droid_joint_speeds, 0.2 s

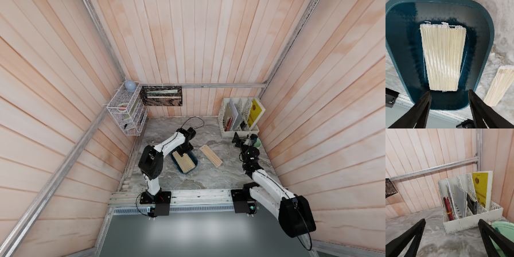R joints 10 52 17 38 16 12, 334 -295 251, 99 -11 5, -10 -97 -22, 91. L joints -36 105 85 -71 0 -72, 273 110 103, -3 1 -100, 59 -81 -2, 62. Camera -108 67 886, 62 -2 -78, -3 -100 1

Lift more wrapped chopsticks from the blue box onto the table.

[0.00, 0.00, 0.00, 0.00, 0.00, 0.00, 0.00, 0.01, 0.01, 0.01, 0.01, -0.01, -0.02, 0.33]
